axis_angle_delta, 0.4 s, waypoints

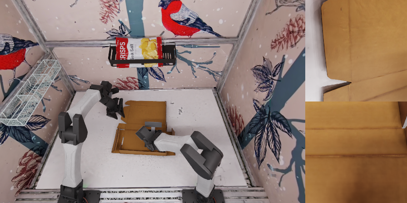R 282 -64 15, 63 -4 -78, -7 -100 0, 41. L 426 144 90, 9 -44 -89, -8 -90 44, 54. Camera -127 -76 887, 65 1 -76, 0 -100 -2

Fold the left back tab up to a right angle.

right position: -0.6 -0.6 -0.7; rotation: -0.43 0.90 0.03 2.1; gripper: 4.2
left position: 0.8 0.8 -3.5; rotation: -0.94 -0.31 0.13 16.4; gripper: 5.4
